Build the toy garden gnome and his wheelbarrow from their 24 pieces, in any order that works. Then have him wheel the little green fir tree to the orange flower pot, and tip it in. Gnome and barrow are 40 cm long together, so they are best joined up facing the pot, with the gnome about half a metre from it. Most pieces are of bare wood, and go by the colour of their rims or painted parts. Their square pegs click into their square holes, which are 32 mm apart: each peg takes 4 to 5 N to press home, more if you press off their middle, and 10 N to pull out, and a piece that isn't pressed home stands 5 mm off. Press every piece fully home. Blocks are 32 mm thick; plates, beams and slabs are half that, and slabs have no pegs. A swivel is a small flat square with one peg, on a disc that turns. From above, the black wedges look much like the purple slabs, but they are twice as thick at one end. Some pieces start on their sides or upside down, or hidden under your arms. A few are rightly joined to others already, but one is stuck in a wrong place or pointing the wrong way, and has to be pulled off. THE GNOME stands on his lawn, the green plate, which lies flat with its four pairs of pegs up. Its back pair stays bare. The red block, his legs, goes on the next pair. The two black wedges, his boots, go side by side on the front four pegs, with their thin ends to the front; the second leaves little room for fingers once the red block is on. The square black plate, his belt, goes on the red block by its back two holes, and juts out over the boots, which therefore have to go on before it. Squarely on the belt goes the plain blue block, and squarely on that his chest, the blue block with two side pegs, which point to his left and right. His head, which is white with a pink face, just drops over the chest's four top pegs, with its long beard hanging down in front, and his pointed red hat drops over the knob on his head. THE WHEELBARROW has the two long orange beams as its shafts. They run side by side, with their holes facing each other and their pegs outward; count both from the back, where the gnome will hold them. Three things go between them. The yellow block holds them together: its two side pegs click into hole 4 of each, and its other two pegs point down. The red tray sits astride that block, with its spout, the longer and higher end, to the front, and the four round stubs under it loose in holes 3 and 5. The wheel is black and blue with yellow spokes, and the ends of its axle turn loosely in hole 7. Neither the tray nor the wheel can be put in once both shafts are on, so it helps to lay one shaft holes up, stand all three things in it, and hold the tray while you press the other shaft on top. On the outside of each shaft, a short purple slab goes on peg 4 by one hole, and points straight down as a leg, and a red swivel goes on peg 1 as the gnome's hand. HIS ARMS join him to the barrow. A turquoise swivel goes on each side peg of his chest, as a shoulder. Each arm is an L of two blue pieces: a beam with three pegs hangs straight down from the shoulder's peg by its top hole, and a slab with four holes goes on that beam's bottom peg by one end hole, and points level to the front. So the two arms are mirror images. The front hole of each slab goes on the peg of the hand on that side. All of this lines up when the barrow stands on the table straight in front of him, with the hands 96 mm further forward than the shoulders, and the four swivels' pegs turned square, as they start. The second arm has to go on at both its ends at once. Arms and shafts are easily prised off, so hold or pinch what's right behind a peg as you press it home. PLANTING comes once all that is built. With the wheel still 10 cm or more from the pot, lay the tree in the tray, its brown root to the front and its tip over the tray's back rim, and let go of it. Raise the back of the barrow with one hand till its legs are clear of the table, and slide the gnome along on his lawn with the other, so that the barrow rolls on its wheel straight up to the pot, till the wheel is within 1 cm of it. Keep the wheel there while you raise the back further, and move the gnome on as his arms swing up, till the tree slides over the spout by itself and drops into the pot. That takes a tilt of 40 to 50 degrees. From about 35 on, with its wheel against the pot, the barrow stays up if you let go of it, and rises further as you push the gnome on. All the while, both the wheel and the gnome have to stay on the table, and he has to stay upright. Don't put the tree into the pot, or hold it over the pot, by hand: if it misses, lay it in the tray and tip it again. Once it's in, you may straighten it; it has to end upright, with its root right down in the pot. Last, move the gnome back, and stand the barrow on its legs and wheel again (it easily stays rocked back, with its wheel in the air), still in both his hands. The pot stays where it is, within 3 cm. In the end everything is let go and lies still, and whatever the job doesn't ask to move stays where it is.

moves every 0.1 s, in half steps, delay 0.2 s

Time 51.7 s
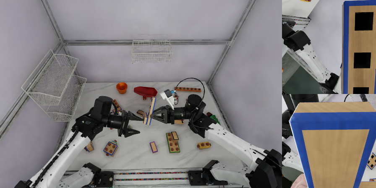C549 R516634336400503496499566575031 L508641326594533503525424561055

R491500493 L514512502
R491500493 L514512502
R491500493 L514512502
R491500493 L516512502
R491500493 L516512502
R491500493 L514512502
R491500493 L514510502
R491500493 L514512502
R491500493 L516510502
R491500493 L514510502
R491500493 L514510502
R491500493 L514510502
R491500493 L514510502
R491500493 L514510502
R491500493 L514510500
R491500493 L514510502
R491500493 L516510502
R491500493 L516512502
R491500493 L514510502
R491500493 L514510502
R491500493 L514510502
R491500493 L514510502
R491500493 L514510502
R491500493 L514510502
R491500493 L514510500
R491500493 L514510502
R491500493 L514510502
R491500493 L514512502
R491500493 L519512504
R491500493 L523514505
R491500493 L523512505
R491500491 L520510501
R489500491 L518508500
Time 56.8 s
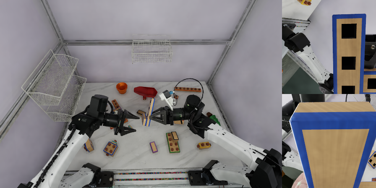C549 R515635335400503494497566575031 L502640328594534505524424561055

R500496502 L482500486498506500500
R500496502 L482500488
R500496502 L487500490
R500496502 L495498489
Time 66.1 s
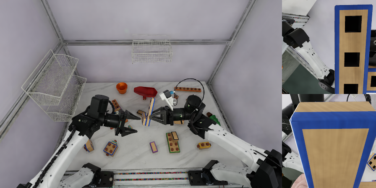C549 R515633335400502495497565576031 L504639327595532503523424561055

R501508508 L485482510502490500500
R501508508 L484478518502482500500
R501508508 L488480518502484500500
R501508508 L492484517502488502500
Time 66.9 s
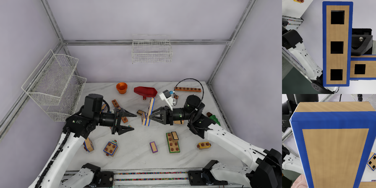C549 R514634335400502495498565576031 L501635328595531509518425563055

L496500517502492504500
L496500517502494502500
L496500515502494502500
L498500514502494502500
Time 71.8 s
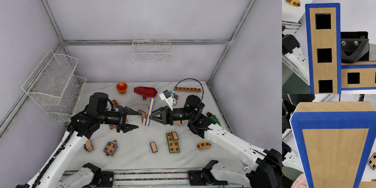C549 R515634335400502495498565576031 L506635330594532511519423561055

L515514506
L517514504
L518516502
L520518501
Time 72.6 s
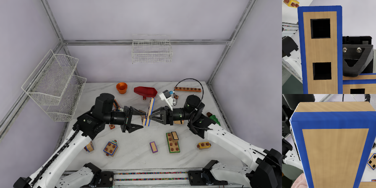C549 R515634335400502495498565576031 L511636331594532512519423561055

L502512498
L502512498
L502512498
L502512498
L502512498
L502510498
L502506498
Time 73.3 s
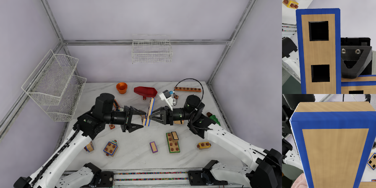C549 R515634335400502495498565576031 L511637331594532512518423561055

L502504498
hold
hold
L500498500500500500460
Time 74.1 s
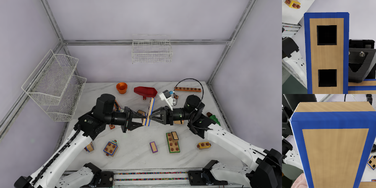C549 R515634335400502495498565576031 L511638331594533512519424562030

L500498500500500500470
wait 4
R504506498498498498490 L495498507502496500490
R507510493496496497490 L487496512504492501490
R509514491493494495490 L484496516504488501490
R511518489491492495490 L482496518506488503490
R512520486489492493490 L480494519506486503490
R516524484489490493490 L477494523506484503490
R518528482487488492490 L473492528509480505490
R520530479485488492490 L470492530509478505490
R520530479485488492490 L470492530509478505490
R511526476487486494490 L475490525508482503490
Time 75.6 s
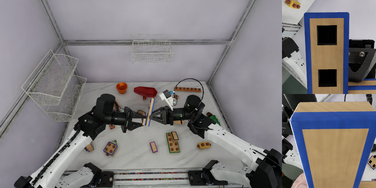C549 R515634335400503495498566575031 L511638331594533513518424562030

R501520480489488495490 L487490508506492501490
R500520488491494495490 L492488501506496499490
R499520492491496495490 L492486501506498499490
R499520494491498495490 L492486499
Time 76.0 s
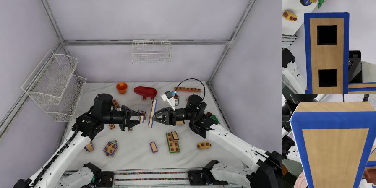C549 R518635334400504491496567574031 L508639335591535521515424563030

R499518494491498495490 L492486499
R499518494493498495490 L492486499
R499518494493498495490 L494486499506500499490
R499516494494498497490 L494486499506500499490
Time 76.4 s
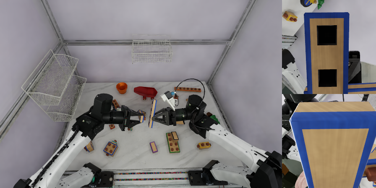C549 R518636334401504491496568573031 L508639335591535521515424563030

R499514494496498497490 L496486497
R499514494496498497490 L496488497
R499514494496498497490 L496488497
R499514494496498497490 L496488499
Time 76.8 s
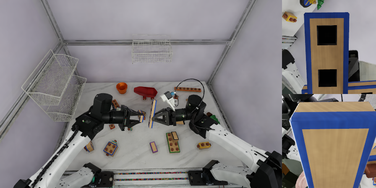C549 R518636334401505491497569572031 L508638336591536522515423562030

R499512494 L496488499
R499512494 L496488499
R499512494 L496488499
R499512494 L496488499
R499512494 L498490496
R499510494 L499492496
R499510496 L499496496
R499508496 L499496496
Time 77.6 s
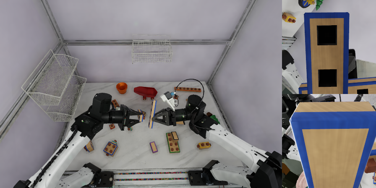C549 R518637333401505491497570572031 L507637336591535522515422561030

R498506496 L499496496
R498506496 L499496496
R498506496 L500496498
R498504500514502500490 L501498504496500499490
R497502504528506498490 L500502512490500499490
R497504508540512497490 L500504516486500498490
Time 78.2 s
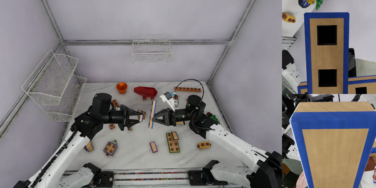C549 R518637333401506491497570572031 L507637336591535523515422561030

R498504514546514498490 L502508518482502498490
R497502521550516498490 L504510514477504497490
R497504525552518497490 L506506513477504497490
R497506525552518495490 L505506511477504495490
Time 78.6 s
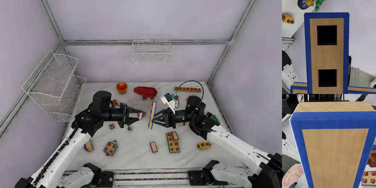C549 R518638333400508494500556583031 L507637339591536522514425564030

R497504525552518495490 L504506512477504495490
R497506525552518495490 L503508510477504495490
R497508527552518495490 L504506512477504497490
R499510526552518495490 L505506509477504497490
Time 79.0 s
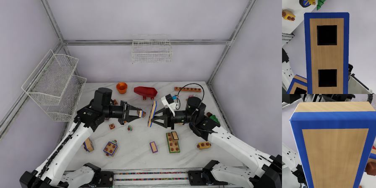C549 R517638335400509503506534594031 L507638342591536519513430570030

R500508528552518495490 L504506512475504497490
R500502528554516497490 L503508510475504497490
R500496528556516497490 L503510510473504495490
R500494528556516497490 L503510510473504495490
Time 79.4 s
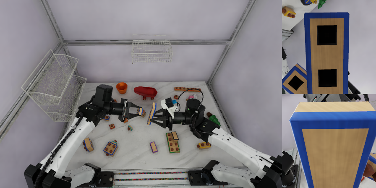C549 R517641338401511511513511599031 L507638345592537516513435575030

R498492529558516499490 L503510510473504495490
R500492528558514499490 L503508510475504497490
R500492528558514499490 L503508510475504497490
R500488528556514497490 L503508510473504497490
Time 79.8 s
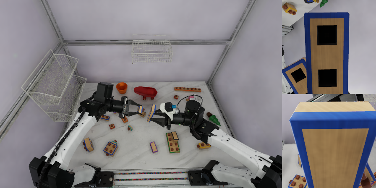C549 R517642340402511519518486597031 L507638348592537513512442580031

R498488529556514497490 L503510510473504497490
R498490529556514497490 L503510508471504498490
R498494531556514495490 L503510508471506496490
R498494531556514495490 L503510508471506496490
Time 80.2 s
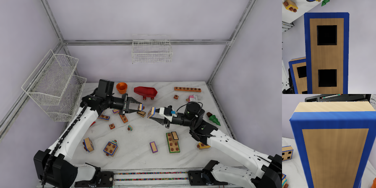C549 R517641343404507526521461590031 L507638351592537510512447584031

R496494531554514495490 L501512508471504496490
R498494529554512493490 L503512506471504498490
R498494529554512493490 L503510508471504498490
R497494527554512493490 L503508508471506498490
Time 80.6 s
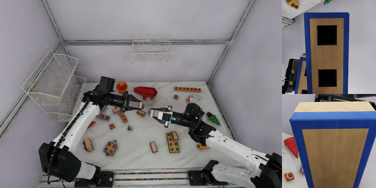C549 R517641346405504531522438576031 L507639353593537506513455588031

R497496527554512493490 L501512508469506496490
R497496527553512491490 L501514506469506496490
R497492525553512491490 L501514506471504498490
R497492523555512491490 L503510506471506498490
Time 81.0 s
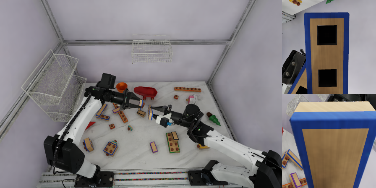C549 R517641348406500534521421557031 L507639356593537502513462592031

R497494521553512491490 L503508506471506498490
R497496521553512491490 L501510506471506496490
R497496521553512489490 L501514504469506496490
R496494519553512489490 L501514504469506496490
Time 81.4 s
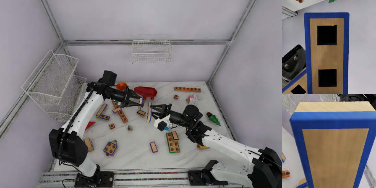C549 R516641350407497537517408534031 L507639359593537498514469594031

R496496517553512489490 L502512504469506498490
R496498515553512487490 L502512504469504498490
R496500515553512487490 L501512504469504496490
R498498514537510491490 L500512498473504495490
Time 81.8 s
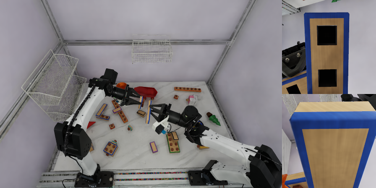C549 R516641351408494538511401510031 L507639362593537494515477596031

R500498512524508497490 L501510494477504497490
R501496510512506500490 L503508490481504496490
R499498510506506501490 L503506490483502496490
R499500510502504502490 L503508492483502496490
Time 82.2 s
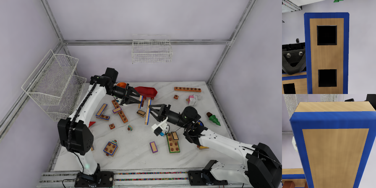C549 R515641352408492539506400492031 L507640364593536492516482597031

R499500510 L503510494483502496490
R499500510 L503510492483502496490
R499500510 L503510492483502496490
R499500510 L503510492483502496490
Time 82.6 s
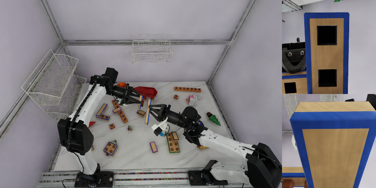C549 R516641352408491539505401490031 L507640363593536492516482597031

R499498508 L503510492483502496490
R501496506 L503510492483502496490
R503494506 L503510492483502496490
R501496504 L503510492483502496490
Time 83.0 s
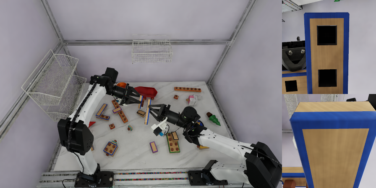C549 R515642352408492539505401490031 L507640363593536492516482597031

R501496504 L503510492483502496490
R503496506 L501512494484502498490
R501496504 L501512496486502500490
R501496504 L500512498490500501490
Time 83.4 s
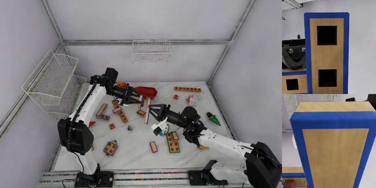C549 R515641352409491539505401490031 L507639363593535490516483597031

R501498504 L500504498
R501496504
R501496504
R501496504
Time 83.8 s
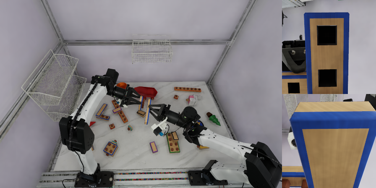C549 R515641352409491540505401490031 L508641363593534489517487598031

R501496504
R501496504
R501496504
hold
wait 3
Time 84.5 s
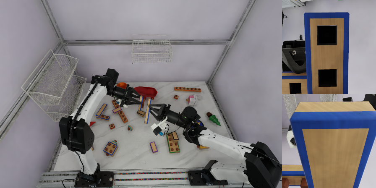C549 R515641353409491540505401490031 L508641363593534488517488598031

hold
R497500504
R491500509502500502490
R490500513
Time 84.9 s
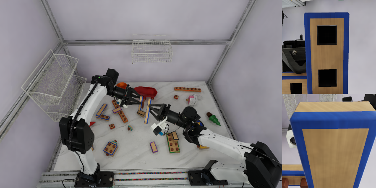C549 R515641353409491540506401490031 L508641363593534488517488598031

R490496513502500504490
R489484507505500505490
R487478506505500505490
R488476502507500505490
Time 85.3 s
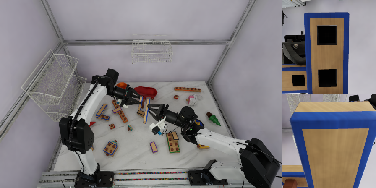C549 R514644355409492541505400492031 L508641363593534488517488598031

R492478501504500503490
R496482501
R498484500
R498486500
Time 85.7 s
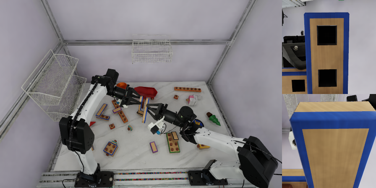C549 R513643355409490541506401491031 L508641363593534488517488598031

R498486500
R498486500
R498486500
R498486500
R498488500
R498490498
R498496498
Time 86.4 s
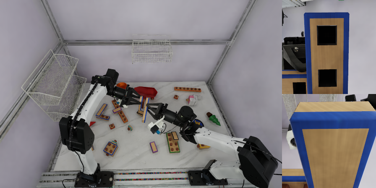C549 R513642355409490541507401490031 L508641363593534488517488598031

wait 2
R496498499
R494496497
R494498497
R494500501
R496502502
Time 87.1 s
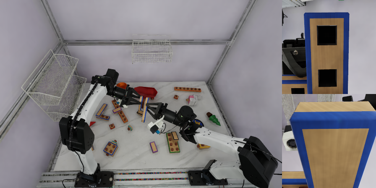C549 R512641355409489540508401489031 L508641363593534488517488598031

R494502503
R494502501500498498490
R494502499
R494502497
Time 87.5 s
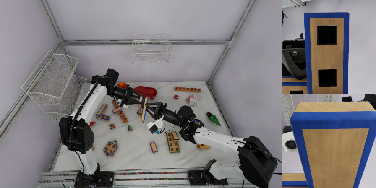C549 R511641355409489540508401489031 L507641363593534488517488598031

R493502495500496498490
R493502495
R493502495
R493502495
R493502495
R493502495
R498504496
R499504496
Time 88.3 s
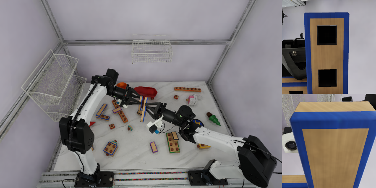C549 R511641355409489540508401490031 L507641363593534488516488598031

R499504496
R499504496
R499504496
R499504496
R499504496
R499504496
R499504496
R500504498
R500504498
R500504498
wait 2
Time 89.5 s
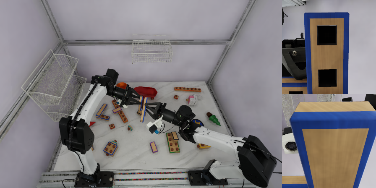C549 R511641355409489540507401490031 L507641362593534488517489598031

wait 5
R497502494
R495504493502498500490
R495502493
R493502493
R493502495498498500490
R493500495496498501490
R491500495
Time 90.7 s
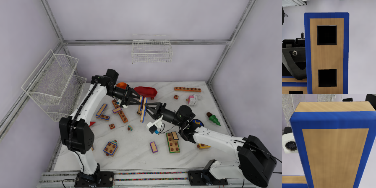C549 R510641355409489540507401489031 L507641362593534488517490598031

R489500495
R489500495
R487498496
R489498495
R489498493
R491498493
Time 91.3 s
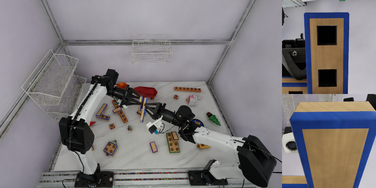C549 R510641355409490540507401489031 L507641362593535488516490598031

R491498493
R491498495
R491498493
R491498493
R491498493
R491498493
R491498493
R491498495
R493498495
R493498495
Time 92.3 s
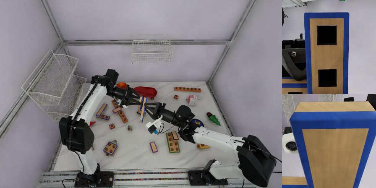C549 R510641355409490541507401490031 L507641362593535488516489598031

R493498493
R493498493
R493500493
R493498493
R493500493
R495500493
R493498493
R493498493
R493498493
R493500493
R495500493
R495500493
R488500487500494500490 L507498495500502498490
R482500482500490500490 L511496491499504496490
R479502478500488500490 L513494490497506494490
R475502475502486500490 L515492488497506494490
R474502471502484500490 L518490486497508492490
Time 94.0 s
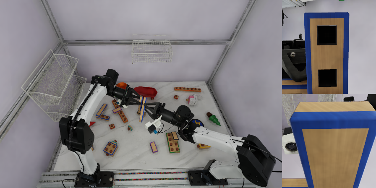C549 R509641355409490541507401490031 L507641363593535488516489598031

R472502467502480500490 L522488481497510490490
R471504465502480500490 L524488481497510490490
R471504465502480500490 L524488481497510490490
R471504465502480500490 L524490481497510490490
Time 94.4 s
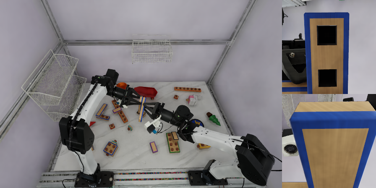C549 R508641355409489541507401490031 L507641362593534488517489598031

R473504465500480500490 L524488481497510490490
R473504465500480500490 L524488481497510490490
R473502463502480500490 L524488481497510490490
R473502465502480500490 L524488481497510490490
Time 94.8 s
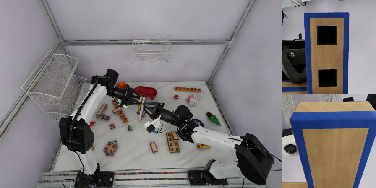C549 R508641355409489541507401490031 L507641363593534488516489598031

R473504465500480500490 L524488481497510490490
R473504465500480500490 L524488481497510490490
R478502471500484500490 L518490486497508492490
R483502476500488500490 L515492488497506494490
R486502482500490500490 L511494491498504496490
R486502482500490500490 L511494491498504496490
R490502485500492500490 L507494493
R493502491500496500490 L504496498498502498490
R496500497 L500498500498500500490
R498500498500500500490 L498498500
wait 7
R500504500
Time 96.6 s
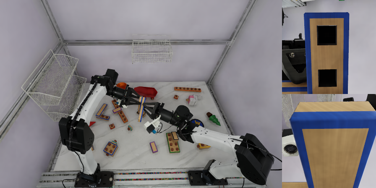C549 R508641355409489541508401490031 L507641362593535488516489598031

R500504500
L500502502500500498526
L500502502500500500526
L500502502500500500522
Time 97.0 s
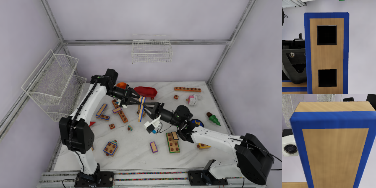C549 R508641355409489541508401490031 L507641362593535488517489598032

R509502511 L502504498
R509500511 L501506496
R509500511 L501506496
R509500511 L501506496
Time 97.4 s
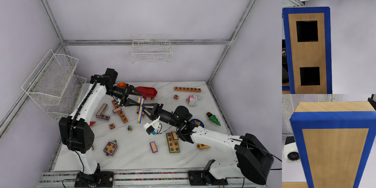C549 R507641354408489539507401490031 L507640363593534489516487598055

R509500511 L501506496
R509500511 L501506494
R509500511 L501506494
R507500509 L495494495502500502500
R505500505 L489480495508500501500
R505500505 L474458501522500499500
R502502504 L462444505536500497500
R513480523494508499490 L454460506538500499500
R521458540487512496490 L454482504536500499500
R529434557483520494490 L459500497531500502500
